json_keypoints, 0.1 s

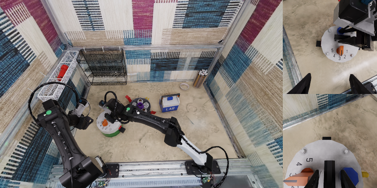R 306 282 151, 36 64 -68, 87 -49 -1, 36. L 224 369 257, 50 -25 -83, -43 -90 1, 67. Camera -113 60 882, 63 -1 -78, -3 -100 -1
{"right": {"points": [263.7, 205.1, 232.9, 281.7, 295.6, 151.2, 330.8, 268.0, 150.8]}, "left": {"points": [164.2, 398.5, 356.7, 205.4, 329.3, 257.7, 242.9, 407.8, 256.6]}}

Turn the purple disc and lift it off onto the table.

{"right": {"points": [255.3, 174.9, 268.5, 276.2, 267.9, 190.2, 325.2, 238.8, 189.5]}, "left": {"points": [177.8, 357.0, 349.3, 226.3, 293.8, 249.3, 252.2, 378.0, 247.4]}}
